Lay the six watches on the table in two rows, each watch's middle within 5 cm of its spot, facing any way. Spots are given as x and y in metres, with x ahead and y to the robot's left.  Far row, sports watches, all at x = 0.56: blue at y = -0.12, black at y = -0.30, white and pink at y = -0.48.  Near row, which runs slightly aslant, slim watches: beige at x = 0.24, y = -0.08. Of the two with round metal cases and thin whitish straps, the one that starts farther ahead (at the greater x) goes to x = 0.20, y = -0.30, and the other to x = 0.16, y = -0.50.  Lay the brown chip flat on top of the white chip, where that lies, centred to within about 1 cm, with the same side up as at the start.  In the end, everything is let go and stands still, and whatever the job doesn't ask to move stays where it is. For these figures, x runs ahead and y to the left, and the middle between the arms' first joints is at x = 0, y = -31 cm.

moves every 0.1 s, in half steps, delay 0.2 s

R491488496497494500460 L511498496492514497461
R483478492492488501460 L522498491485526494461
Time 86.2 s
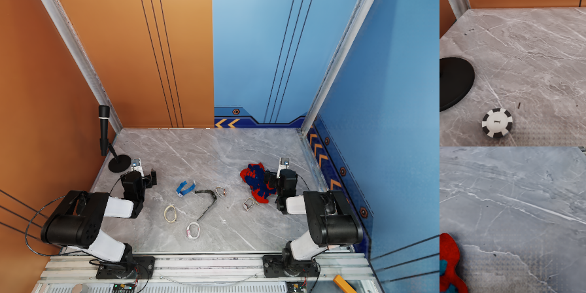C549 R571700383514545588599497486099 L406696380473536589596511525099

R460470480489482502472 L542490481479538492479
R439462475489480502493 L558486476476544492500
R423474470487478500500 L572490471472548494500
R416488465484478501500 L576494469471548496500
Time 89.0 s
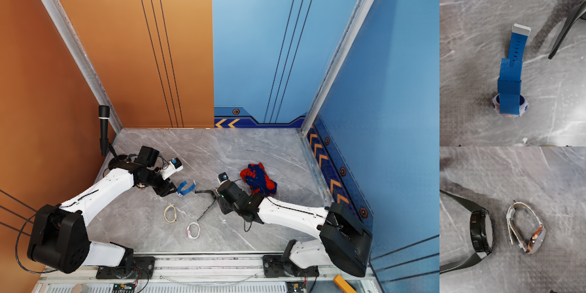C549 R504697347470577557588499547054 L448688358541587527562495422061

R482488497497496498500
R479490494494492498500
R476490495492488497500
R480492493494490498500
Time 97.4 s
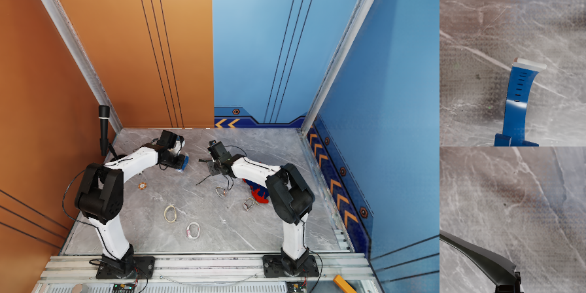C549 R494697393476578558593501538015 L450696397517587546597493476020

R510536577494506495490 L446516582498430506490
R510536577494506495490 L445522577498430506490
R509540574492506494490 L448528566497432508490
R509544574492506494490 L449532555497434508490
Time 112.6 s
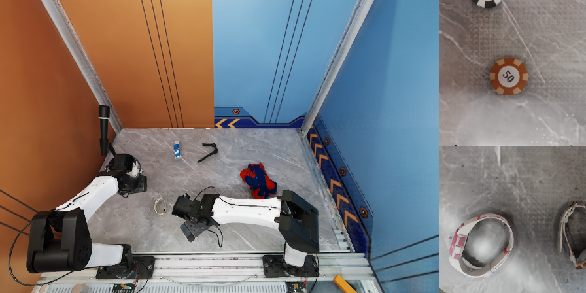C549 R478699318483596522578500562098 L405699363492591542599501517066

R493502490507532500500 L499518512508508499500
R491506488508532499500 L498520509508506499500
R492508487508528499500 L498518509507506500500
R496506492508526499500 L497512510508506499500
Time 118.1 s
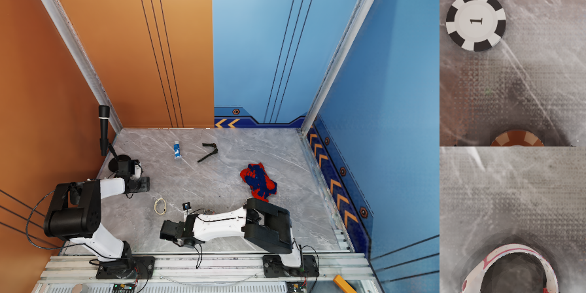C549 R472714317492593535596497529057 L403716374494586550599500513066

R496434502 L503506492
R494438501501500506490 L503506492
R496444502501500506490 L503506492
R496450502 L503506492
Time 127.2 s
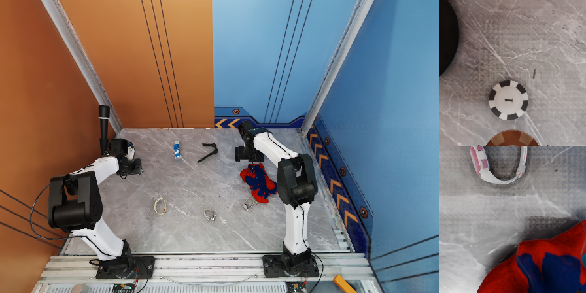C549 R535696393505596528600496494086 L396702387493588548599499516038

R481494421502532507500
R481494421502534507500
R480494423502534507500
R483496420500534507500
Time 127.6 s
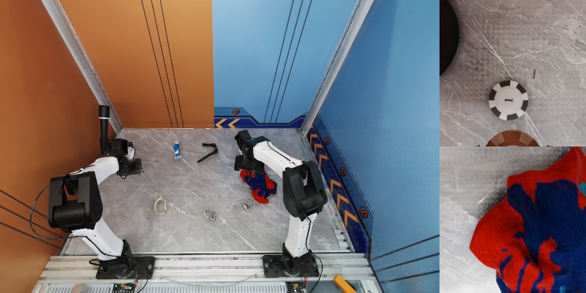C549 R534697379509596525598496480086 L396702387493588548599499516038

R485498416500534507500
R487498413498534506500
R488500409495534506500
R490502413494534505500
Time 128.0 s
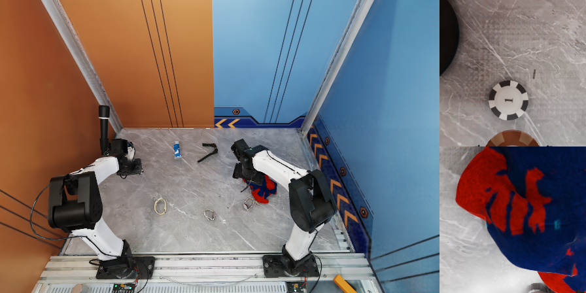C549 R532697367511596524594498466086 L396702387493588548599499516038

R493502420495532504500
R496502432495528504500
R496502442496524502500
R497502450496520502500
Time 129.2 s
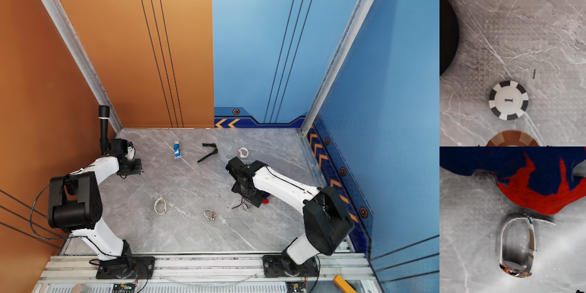C549 R531697348513597519581501441086 L396702387493588548599499516038

R497500478494510501500
R497500480493504500500
R496500482493502500500
R496502482493500500500
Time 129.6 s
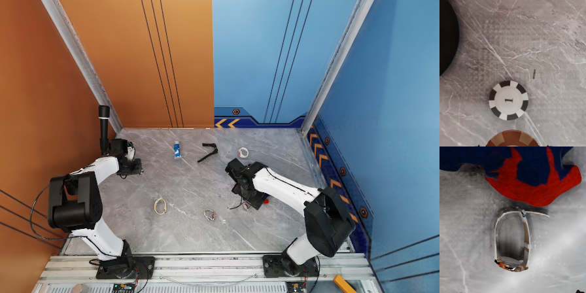C549 R531697346514597519577501436086 L396702387493588548599499516038

R495500484494500501500
R495500486
R497500490
R498500493
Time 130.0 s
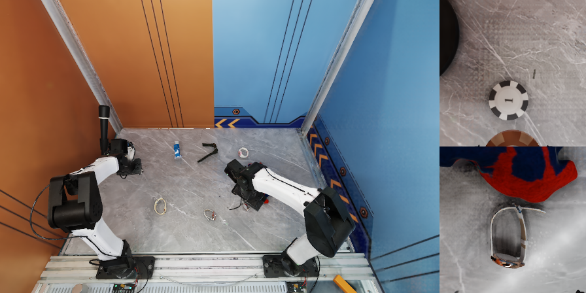C549 R531697345514597517577500436086 L396702387493588548599499516038

R497500498
hold
hold
hold
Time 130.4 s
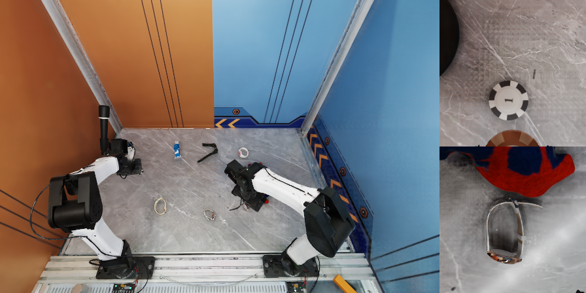C549 R531697344514598516577499436086 L396702387493588548599499516038

hold
R501514506 L497508510
R501528508 L494516518
R504552515500496500500 L492532531
R506572522 L488546546
R504580525 L487556548
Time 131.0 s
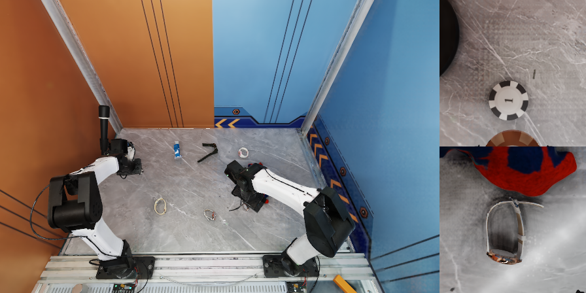C549 R531700344513598516577500436086 L396702388493587548599499516038

R505580526 L486556542
R502564527 L488546533
R501554526 L488538529
R500542523 L490530523
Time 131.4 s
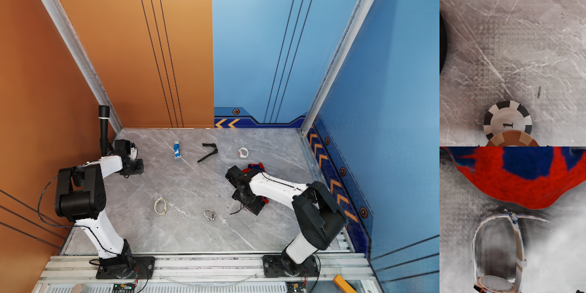C549 R532711345514598514578498437086 L396710392493588546599499516038

R501534518 L491526518
R503526512 L492524511
R503520510 L492524507
R505516506 L494524505
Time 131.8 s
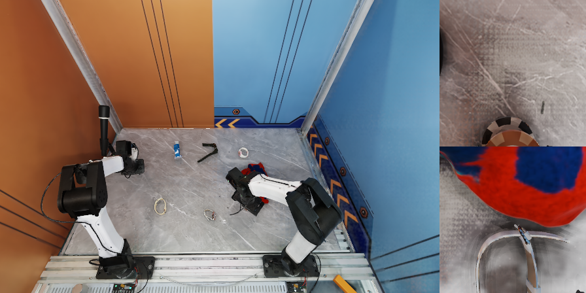C549 R532714347513598516578500437086 L395711395493587549599499516038

R506516505 L493526502
R508516503 L494526501
R508516503 L494522501
R507514500498500499490 L497510500
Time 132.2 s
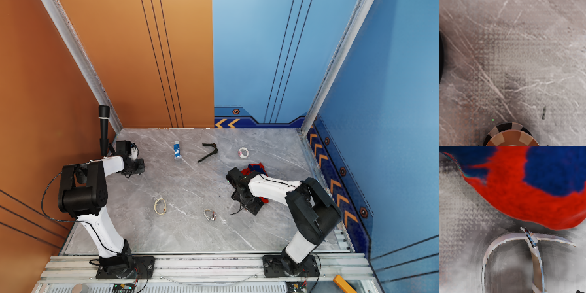C549 R531714347512598517578501437086 L395712395493587549599499517038

R504508501498500499490 L500502503
R502502501500500500494
hold
hold
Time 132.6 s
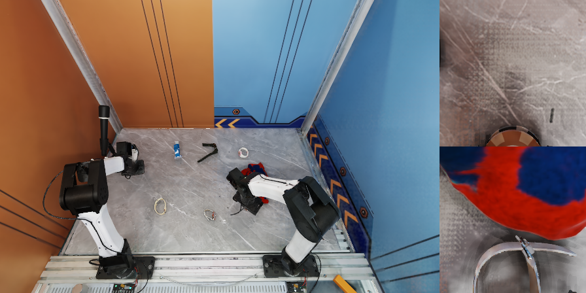C549 R532716347513598516578499438076 L394714395492587548599499517038

hold
R499500502500500500460
R499500502500500500460
R500500500500500500461
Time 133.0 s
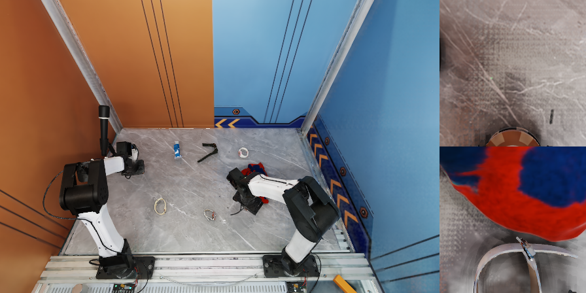C549 R532716348513598516578500438059 L394714395492587548599499517038

R499498502500500500481
R499498502500500500482
R499498502500500500482
hold
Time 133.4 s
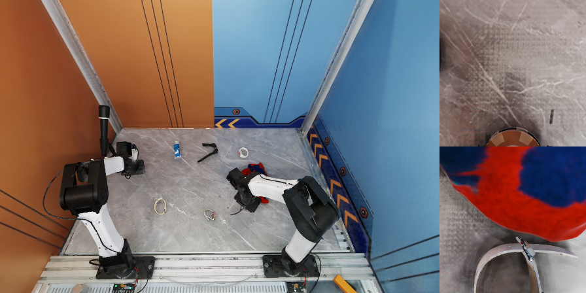C549 R532716348513598516578500438038 L394714395492587548599499517038

R499490502
R499480502
R499458502
R500442500
R501442498
R504442495
R505448494
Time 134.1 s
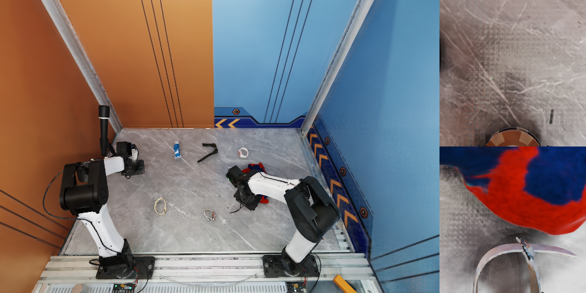C549 R532711349513598516578500438038 L394714395492587548599499517038

R505454494
R504456495
R504460495
R504466495
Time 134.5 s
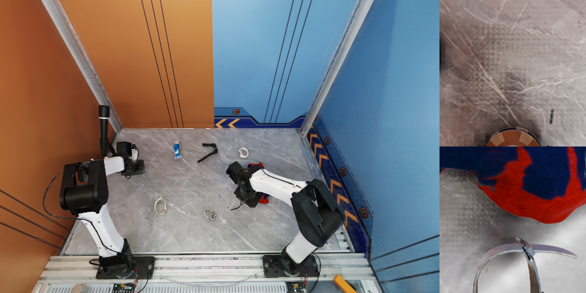C549 R532706348514598515578499438038 L394714395492587548599499517038

R502466497
R502466497
R501464498
R501468498
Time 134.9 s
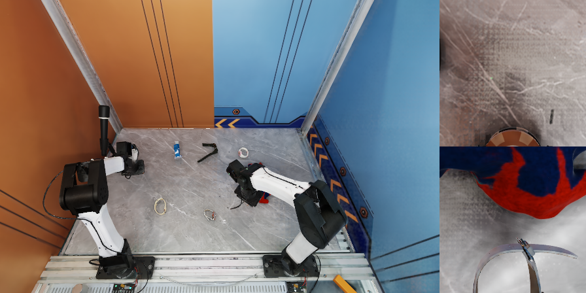C549 R532704348514598514578498438038 L394714395492587548599499517038

R501474498
R501478498
R500480500
R500480500
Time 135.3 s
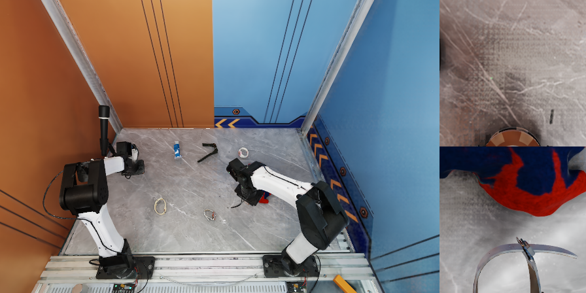C549 R532702348514598514578498438038 L394714395492587548599499517038

R499484502
R500490500
hold
hold
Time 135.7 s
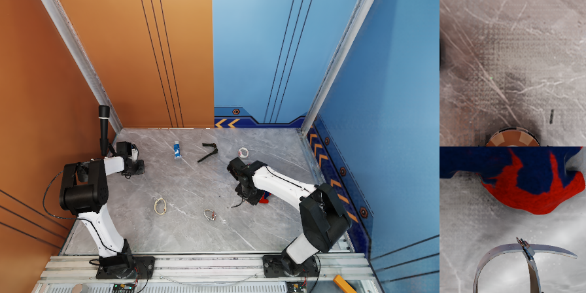C549 R532700348513598516578500438038 L394714395492587548599499517038

hold
hold
R500506490 L499498502500500500514
R502510477 L499498502500500500513
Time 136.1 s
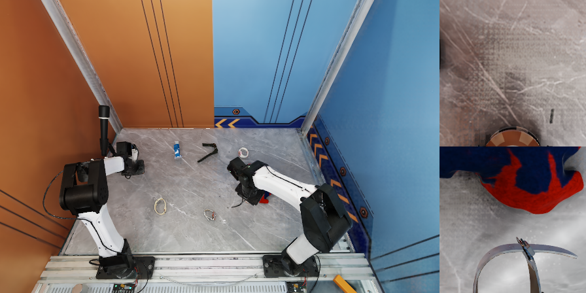C549 R532699348513598516578499438038 L394714395492588548599499517038

R505522454 L499500502500500500509
R510532433
R507540423
R505544426
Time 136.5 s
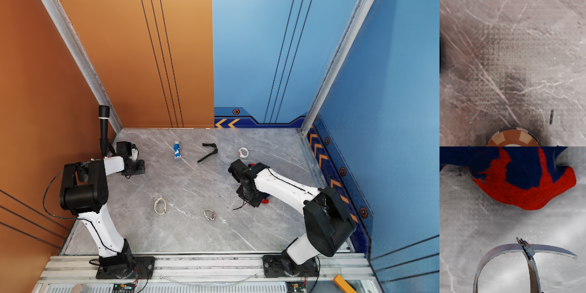C549 R534701342513598515579499438038 L394714395492588548599499517050

R503546435 L501492496
R504548441503506502490 L502484494
R503550452504506501490 L502466487
R501550461504506501490 L503446480
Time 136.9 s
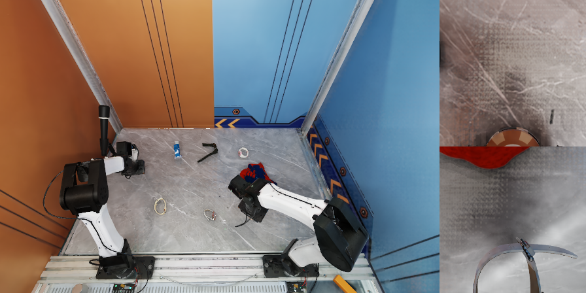C549 R535707331514598515580498440038 L394714395493588547599499517050

R499550474504506501490 L504422475
R500546483504506501490 L504404471506500502500
R500540493504506501490 L506414469506500502500
R501534496 L505432466
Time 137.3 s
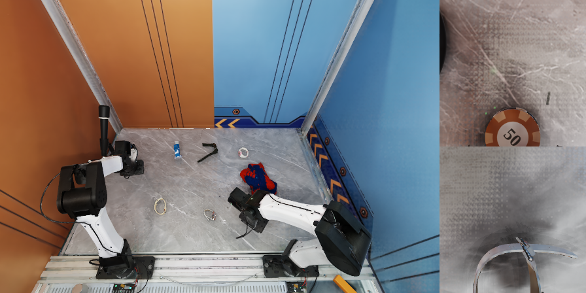C549 R536713325513598515579499439038 L395708392493588546599499517050

R500528497503502500523 L503456470
R504522495501502498523 L503472470
R505514494500502497518 L502482477
R506508492 L503486482
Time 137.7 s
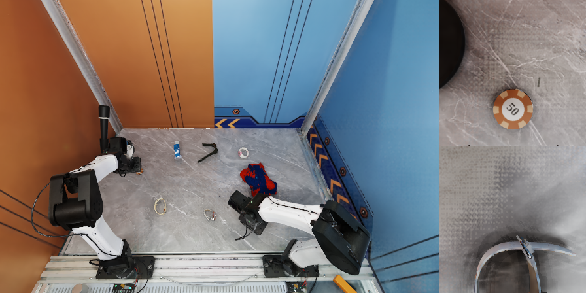C549 R535715325511598517578502438059 L395700389492588548599499517050

R507498490 L502490484
R506490489 L501490486
R502464487 L500490487
R498442486 L500490487
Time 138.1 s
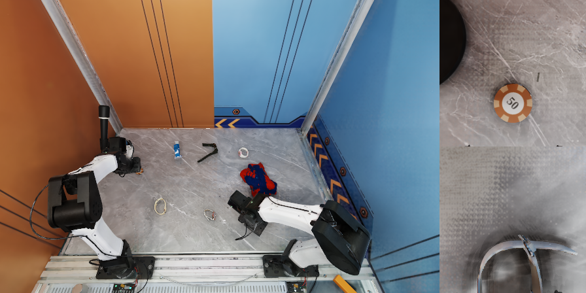C549 R535715325512598516578501438060 L395700388493588547599499517050

R498432483 L500490490
R504438478498502493500 L499494494
R511454476494502491500
R515470476493502490500 L500504497
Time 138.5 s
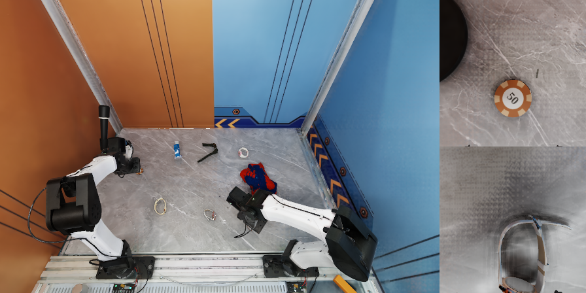C549 R532704325509598519578505438060 L395698387492587548599499517050

R514476481494502491500
R510480483496502492500
R505480484498502493500
R502482487
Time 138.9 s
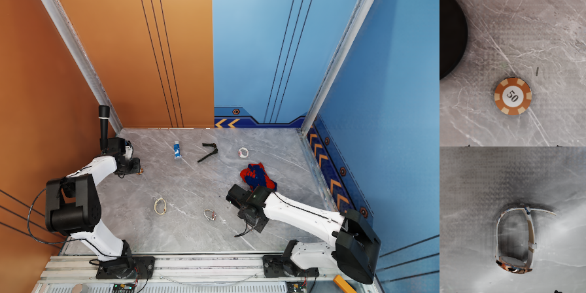C549 R533699323511598517578502438060 L396699386492588548599499517050

R504484488
R504490491
R503490490
R501490488
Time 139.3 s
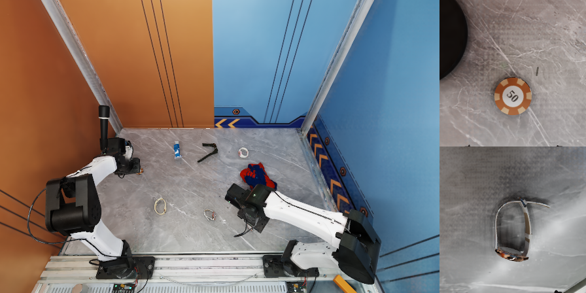C549 R533696323512598516578501438060 L396699386492588548599499517050

R500490490
R503494492
R505498494
R505500494
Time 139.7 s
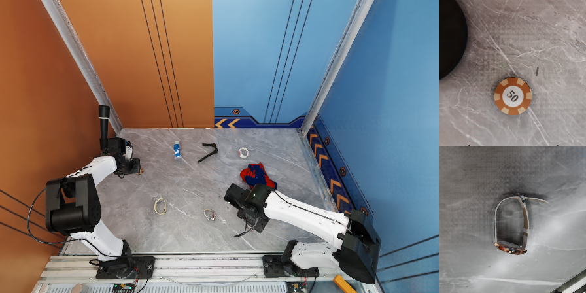C549 R532694322512598516578501438060 L396699386492588548599499517050

R504502495
R502502497
R502502497
hold
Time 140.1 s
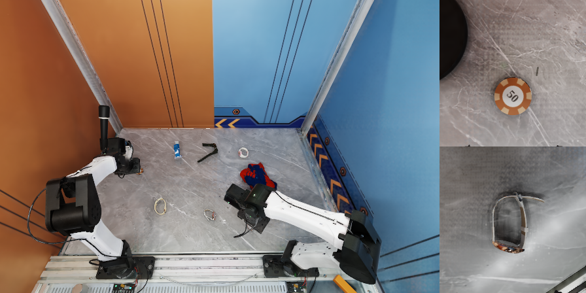C549 R532694321512598516578500438060 L396699386492588548599499517050

hold
hold
hold
hold
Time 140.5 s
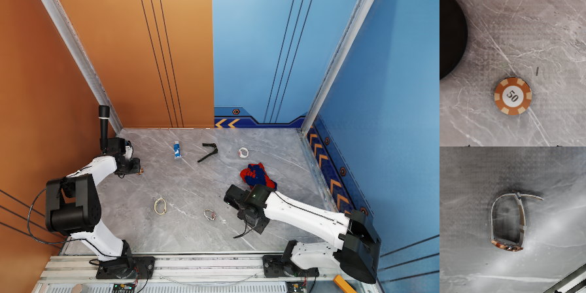C549 R532694321513598516578500437060 L396699386492588548599499517050

hold
hold
hold
hold
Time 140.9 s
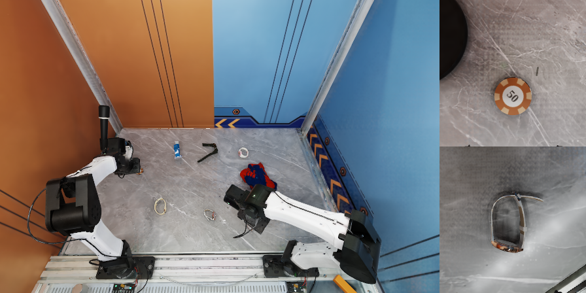C549 R532694321513598516578500437060 L396699386492588548599499517050

hold
hold
hold
hold
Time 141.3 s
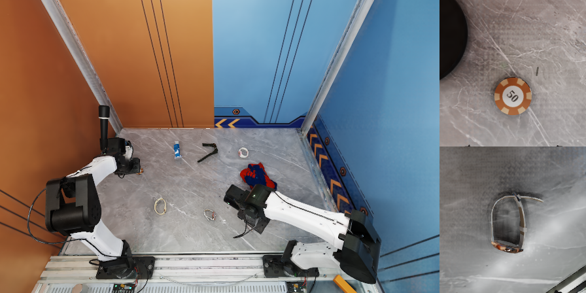C549 R532694321513598516578500437060 L396699386492588548599499517050

hold
hold
hold
hold
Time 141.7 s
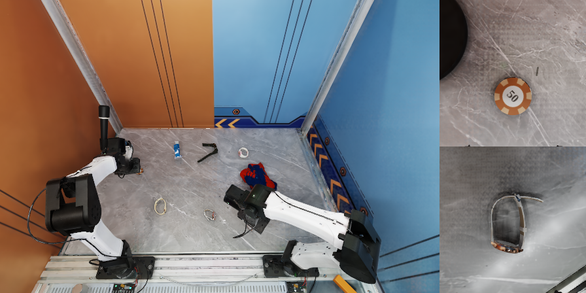C549 R532694321513598516578500437060 L396699386492588548599499517050

done
